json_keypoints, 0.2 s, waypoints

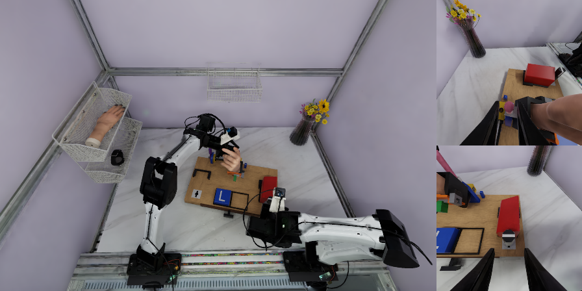R 178 -160 140, 79 -17 -59, -22 -98 0, 44. L 417 -31 197, -3 -90 -43, -100 4 -1, 29. Camera -119 71 883, 63 -2 -77, -2 -100 1
{"right": {"points": [83.2, -139.2, 210.5, 184.7, -128.8, 139.5, 170.7, -191.6, 139.5]}, "left": {"points": [421.1, 77.8, 248.0, 392.8, -29.6, 196.6, 441.4, -31.7, 197.2]}}

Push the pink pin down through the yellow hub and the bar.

{"right": {"points": [83.2, -139.2, 210.5, 184.6, -129.1, 139.5, 170.8, -191.4, 139.5]}, "left": {"points": [421.0, 71.6, 240.0, 394.5, -34.9, 185.9, 442.2, -36.1, 186.0]}}
